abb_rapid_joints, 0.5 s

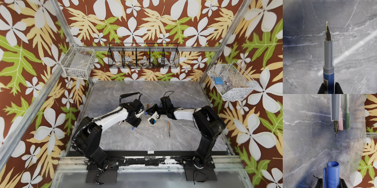R joints 30 106 54 12 -34 -105, 343 5 84, 25 80 -55, 34 45 82, 16. L joints -38 92 62 -50 7 -2, 242 98 88, 9 -20 -98, -60 -80 11, 10. Camera -119 67 884, 63 -1 -78, -1 -100 0
T_ROB_R: MoveAbsJ [30.2,106.4,53.5,12.4,-34.4,-105.5], vmax, fine, tool0;
T_ROB_R: g_MoveTo 16.0;
T_ROB_L: MoveAbsJ [-37.7,91.8,62.5,-49.6,6.5,-2.4], vmax, fine, tool0;
T_ROB_L: g_MoveTo 10.4;

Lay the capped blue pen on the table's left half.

T_ROB_R: MoveAbsJ [32.6,109.8,50.6,25.8,-36.6,-104.8], vmax, fine, tool0;
T_ROB_R: g_MoveTo 0.0;
T_ROB_L: MoveAbsJ [-37.7,91.8,62.5,-49.7,6.7,-2.4], vmax, fine, tool0;
T_ROB_L: g_MoveTo 0.0;
